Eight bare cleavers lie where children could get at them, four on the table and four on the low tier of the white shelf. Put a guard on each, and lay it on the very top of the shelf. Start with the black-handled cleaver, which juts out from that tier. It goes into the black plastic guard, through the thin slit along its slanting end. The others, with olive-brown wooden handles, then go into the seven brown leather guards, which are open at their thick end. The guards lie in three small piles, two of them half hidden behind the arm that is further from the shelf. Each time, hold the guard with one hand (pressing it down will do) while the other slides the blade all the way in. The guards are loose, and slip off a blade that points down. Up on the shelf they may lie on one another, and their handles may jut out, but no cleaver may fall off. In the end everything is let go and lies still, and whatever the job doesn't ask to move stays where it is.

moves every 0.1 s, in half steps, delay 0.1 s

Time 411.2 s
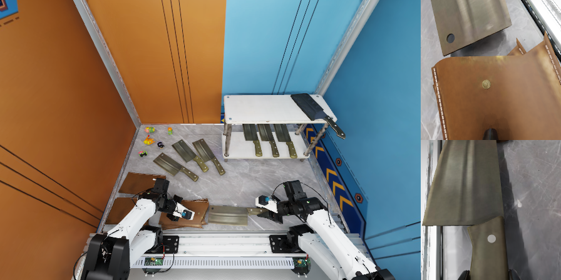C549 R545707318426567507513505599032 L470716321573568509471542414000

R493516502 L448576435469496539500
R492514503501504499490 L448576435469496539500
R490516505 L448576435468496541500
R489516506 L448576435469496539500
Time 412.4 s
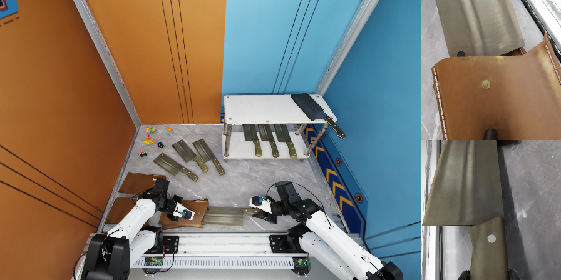C549 R540708318427568506513505599032 L470716321573568509471542414000

R488510516507506501490 L448576435469496539500
R486512515507504501490 L447576434468496541500
R486514515507504501490 L448576435468496541500
R486516517507506501490 L448576435469496539500
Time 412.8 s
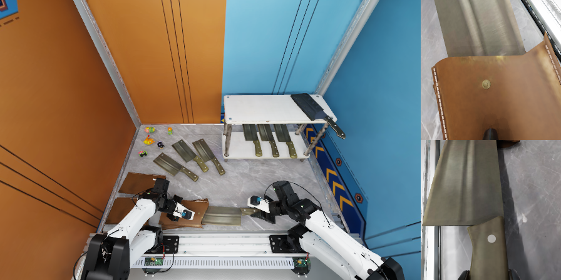C549 R538708319427568507513505599032 L470716321573568509471542414000

R488516519507506501490 L447576434469496539500
R488514519507506501490 L448576435469496539500
R489514517507506501490 L448576435468496541500
R488514516509506503490 L448576435468496541500
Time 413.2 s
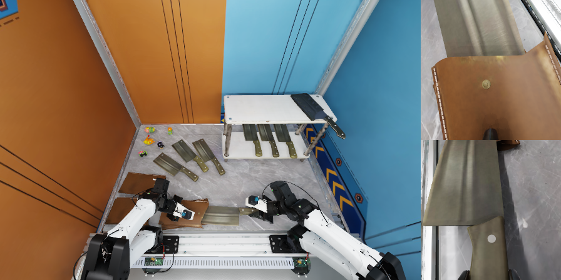C549 R536708319426567507514505599032 L470716321573568509471542414000

R488514516509504503490 L448576435469496539500
R492512517508504500490 L448576435469496539500
R495510517508506500490 L448576435469496539500
R499510516508506500490 L447576434469496539500
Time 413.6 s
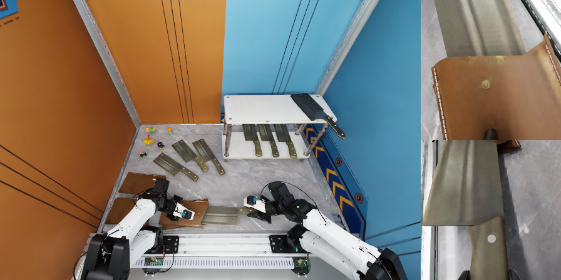C549 R534709319426567507513505599032 L470716321573568509471542414000

R499510516508506500490 L448576435469496539500
R501510517508506500490 L448576435469496539500
R502510515508506500490 L448576435468496541500
R502510515508506500490 L448576435469496539500
R502510515508506500490 L447576434469496539500
R502512515507506498490 L447576434468496541500
R502512515507506498490 L448576435469496539500
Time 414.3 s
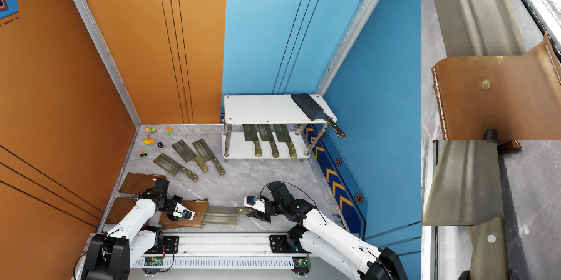C549 R534709320426567507513504599032 L470716321573568509471542414000

R502510515507506498490 L448576435469496539500
R502508515507506498490 L448576435469496539500
R502508515507506498490 L447576434468496541500
R503508514507506498490 L448576435469496539500
R503508514507506498490 L448576435469496539500
R503510514507506498490 L448576435469496539500
R503510514507506498490 L448576435469496539500
R503510514507506498490 L448576435469496539500
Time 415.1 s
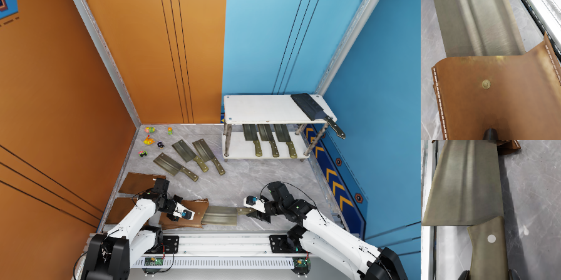C549 R534709320426566507513504599032 L470716321573568509471542414000

R503510514506506497490 L448576435469496539500
R503510514506506497490 L447576434469496539500
R503508514506506497490 L448576435468496541500
R503508514507506498490 L448576435469496539500
R503508514507506498490 L447576434469496539500
R503508514507506498490 L448576435469496539500
R503508514506506497490 L448576435469496539500
R487502526509510503490 L448576435469496539500
R473496538513512507490 L448576435469496539500
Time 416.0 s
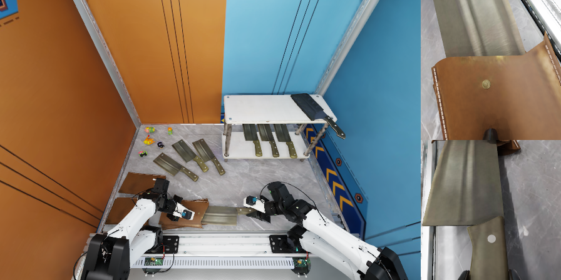C549 R533709320425566508513503599032 L470716321573568509471542414000

R458494540513514512490 L448576435469496539500
R449494540512512514490 L448576435469496539500
R435496538512512517490 L448576435469496539500
R421494538513510518490 L448576435469496539500
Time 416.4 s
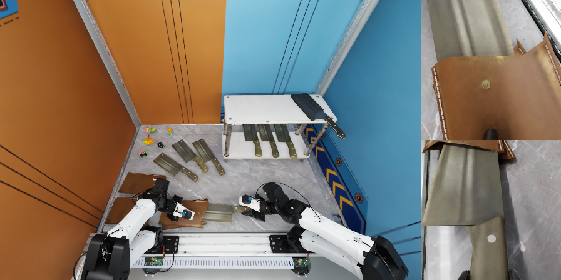C549 R526711322424564510515502599032 L470716321573568509471542414000

R412494536513510518490 L448576435469496539500
R411496534510510515490 L448576435469496539500
R412492533510510512490 L448576435469496539500
R412488533510510512490 L448576435469496539500
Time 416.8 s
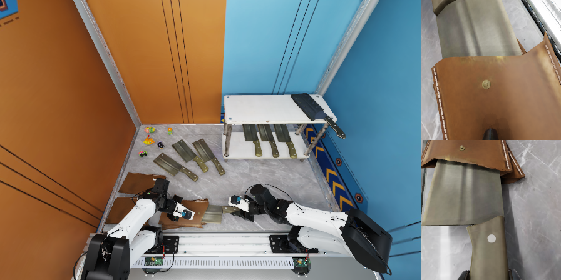C549 R514715323422562508513503599032 L470716321573568509471542414000

R418486533510510512490 L448576435469496539500
R423486533510510512490 L448576435469496539500
R435486529509510511490 L448574435469496539500
R437488529509508511490 L448574435469498539500
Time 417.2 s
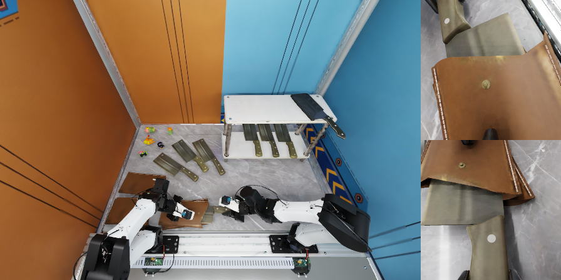C549 R505717323421561508513504599032 L470716321572568509472541413000

R444490528509508508490 L449576434472498539500
R446490526509508508490 L451574435472500539500
R450488524507508504490 L451574435470500538500
R453492522506508500490 L454576435472500536500
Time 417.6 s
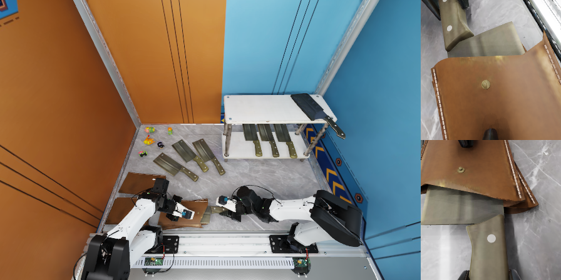C549 R503718324421561508513504599032 L469716322571570509472541413000

R451478523507508498490 L454576435470500535500
R453468524508508500490 L454576435470500535500
R456468524507508501490 L454574435470500535500
R459462527510508507490 L454574435472500536500
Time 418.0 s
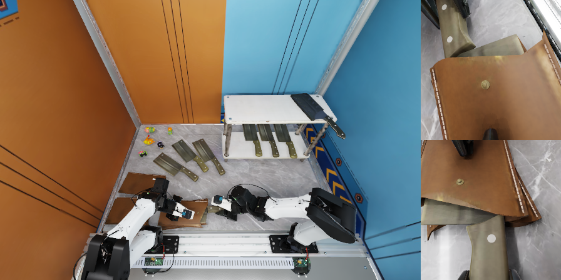C549 R498717324423564508513503599032 L469717321571570509472540413000

R461468527510508510490 L455574434472500536500
R466474525510508512490 L454574435470500535500
R463476528509508514490 L454574435472500536500
R460478528510508515490 L455574434472500536500
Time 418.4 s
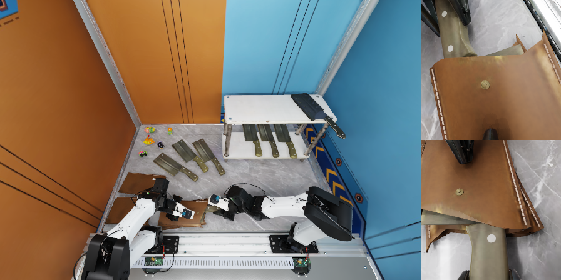C549 R496717324424564508514503599032 L469717321571570509472540413000

R456482527510506515490 L454574435470500535500
R454486526509506514490 L454574435472500536500
R456486527509506514490 L455574434473500535500
R457484526509508514490 L455574434470500535500
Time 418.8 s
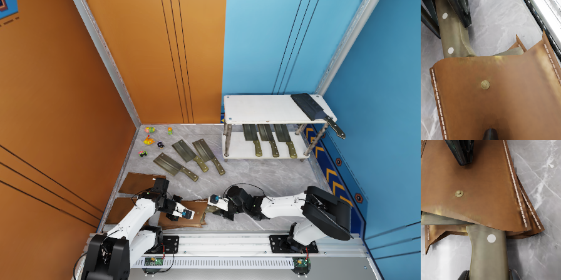C549 R495717324423564508513503599032 L469717322571570509472540413000

R456480527510508515490 L455574434472500534500
R457480526510508515490 L455572437472500534500
R457482526509508514490 L455574434472500534500
R457480526509506514490 L457574435472500534500
R457482526509506514490 L455574434472500534500
R457482526509506514490 L455572437472500534500
R461480527509500517490 L455572437472500534500
R466480528509492519490 L455574434472500534500
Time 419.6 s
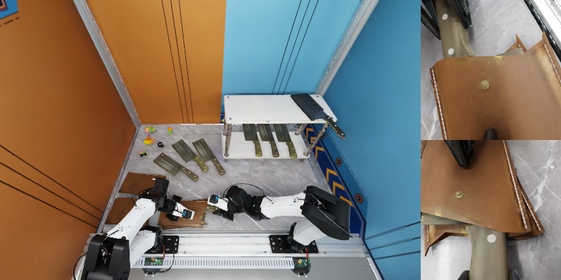C549 R494717325423563508513503599032 L469716322571570509471540413000

R478488526509494519490 L455574434472500534500
R484492520509492522490 L457574435472500534500
R478494518509496519490 L457572438473500535500
R472496515511498518490 L457572438473500535500
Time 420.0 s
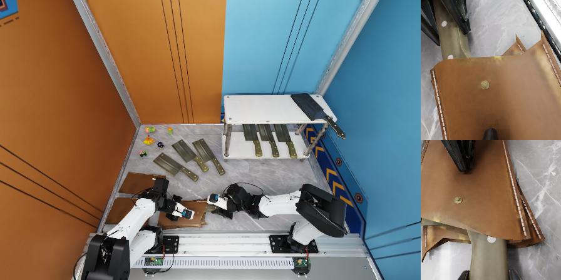C549 R493717325420559505509505599032 L469716321571570509472540413000

R468494514509500511490 L457574438473500535500
R465492517509502508490 L455574437473500535500
R464482518509502503490 L457574438473500535500
R461472518507502498490 L457574438473500535500
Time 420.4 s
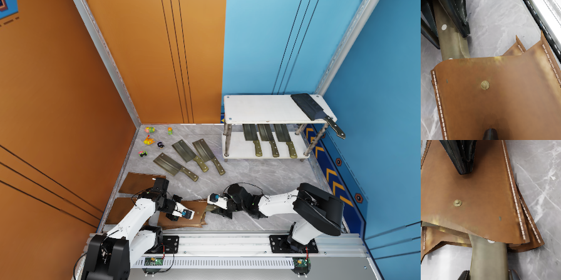C549 R492717326419559505509504600032 L469716321571570509472540413000

R460472517508504497490 L457574438473500535500
R467472515507504498490 L457574438473500535500
R467478515509504505490 L455574437472500534500
R462482514509504508490 L457574435472500534500
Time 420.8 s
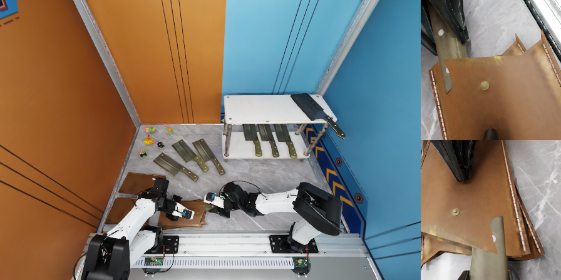C549 R490717326422562504509505600032 L469717321571570509471540413000

R454488514509504514490 L457574435472500534500
R445494515509504517490 L457574435472500534500
R445492515509504517490 L457572435472500534500
R448490515509504517490 L457572435472500534500
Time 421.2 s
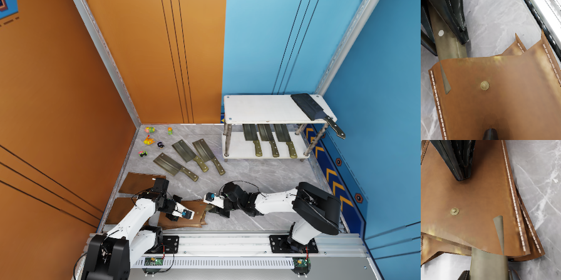C549 R490717326422562504509504600032 L469717321571570509471540413000

R447482516511504518490 L457572435472500534500
R447482516511504518490 L457572435472500534500
R447482516511504518490 L457572435472500534500
R448482515511504518490 L458572434472500534500
R447482516511504518490 L458572434472500534500
R448484515511504518490 L458572434472500534500
R500500500500500500490 L457572435472500534500
R500500500 L458572436472500534500
R501506499 L458572436472500534500
R501504499 L458572434472500534500
R504504498 L458572434472500534500
R504502498 L458574434472500534500
R504502498 L457572435472500534500
R495488506503502506490 L478528468485500516500
R488472513508504512490 L500484500500500500500
R488472513508504512490 L500464497
R489474512508504512490 L498448496
